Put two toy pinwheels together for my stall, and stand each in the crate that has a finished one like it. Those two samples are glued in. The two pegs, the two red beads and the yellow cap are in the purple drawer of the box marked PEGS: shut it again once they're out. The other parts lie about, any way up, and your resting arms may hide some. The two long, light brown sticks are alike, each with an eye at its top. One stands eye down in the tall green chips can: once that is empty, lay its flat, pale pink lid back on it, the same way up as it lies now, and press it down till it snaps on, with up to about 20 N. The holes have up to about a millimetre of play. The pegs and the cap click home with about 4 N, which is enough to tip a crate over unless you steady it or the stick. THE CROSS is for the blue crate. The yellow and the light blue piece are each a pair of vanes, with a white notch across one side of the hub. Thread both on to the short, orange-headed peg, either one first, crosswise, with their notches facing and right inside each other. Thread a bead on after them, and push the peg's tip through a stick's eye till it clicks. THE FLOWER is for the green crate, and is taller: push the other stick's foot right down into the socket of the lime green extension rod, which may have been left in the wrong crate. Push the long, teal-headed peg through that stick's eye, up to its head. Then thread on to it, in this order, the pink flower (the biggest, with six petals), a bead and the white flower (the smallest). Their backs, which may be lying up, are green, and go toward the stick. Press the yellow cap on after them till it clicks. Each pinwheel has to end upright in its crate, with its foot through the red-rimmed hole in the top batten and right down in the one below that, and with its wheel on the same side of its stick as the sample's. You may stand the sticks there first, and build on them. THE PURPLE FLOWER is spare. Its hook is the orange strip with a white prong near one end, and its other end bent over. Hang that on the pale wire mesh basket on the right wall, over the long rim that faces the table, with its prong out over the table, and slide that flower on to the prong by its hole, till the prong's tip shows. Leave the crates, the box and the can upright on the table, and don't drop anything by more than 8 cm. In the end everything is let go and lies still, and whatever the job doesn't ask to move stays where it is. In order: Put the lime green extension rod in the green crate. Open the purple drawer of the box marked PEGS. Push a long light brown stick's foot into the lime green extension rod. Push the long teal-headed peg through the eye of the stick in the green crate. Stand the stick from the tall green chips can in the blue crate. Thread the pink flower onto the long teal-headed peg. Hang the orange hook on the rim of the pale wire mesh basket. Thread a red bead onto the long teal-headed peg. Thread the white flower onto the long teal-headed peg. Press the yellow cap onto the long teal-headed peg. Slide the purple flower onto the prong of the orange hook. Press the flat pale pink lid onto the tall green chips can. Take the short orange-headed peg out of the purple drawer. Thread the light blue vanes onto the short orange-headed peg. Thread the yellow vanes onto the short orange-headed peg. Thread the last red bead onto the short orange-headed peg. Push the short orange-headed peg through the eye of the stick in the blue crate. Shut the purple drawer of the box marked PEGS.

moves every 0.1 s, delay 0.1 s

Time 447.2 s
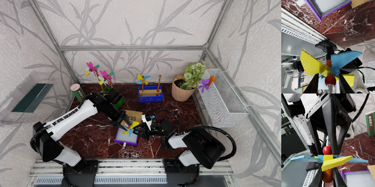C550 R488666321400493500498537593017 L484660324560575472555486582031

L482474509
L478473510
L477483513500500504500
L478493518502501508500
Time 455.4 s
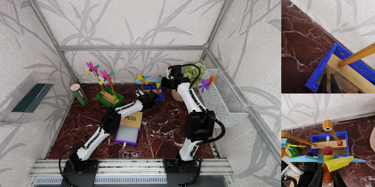C550 R540654406471570566594535504017 L504693413472541587576455546004

R498508510 L501519498497502501500
R499509506 L501519497496502502500
R499507505 L500520497494502502500
R499507505 L500523496493503503500
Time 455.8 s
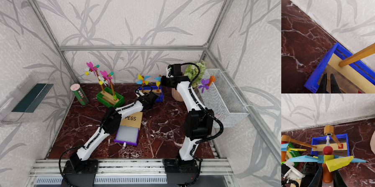C550 R540654407471570566594535504017 L504694414472540587576454546004

R499507505 L500526495492503504500
R499507503 L500529494491503504500
R499506501 L500531494491504504500
R500503499 L499534493490504505500
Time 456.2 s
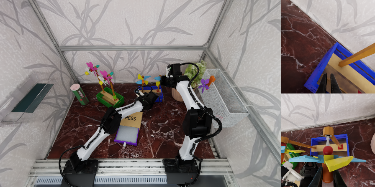C550 R540656409471571565594534504017 L504694414472540587576454546004

L499536493489504505500
L499536493489504505500
L499536493489504505500
L499536493489504505500
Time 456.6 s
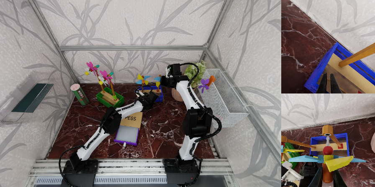C550 R540656409471571564594534504017 L504694414472540587576454546004

L499536493489504505500
L499536493489504505500
L499534493490504505500
L499533494490504505500
L499533494490504505500
R499499501 L499533494490504504500
R499499502 L499533494490503504500
R499499504 L499533493490503504500
R499501505 L499533493490503504500
R500503506 L499533494491503504500
R500504507 L499533494491503504500
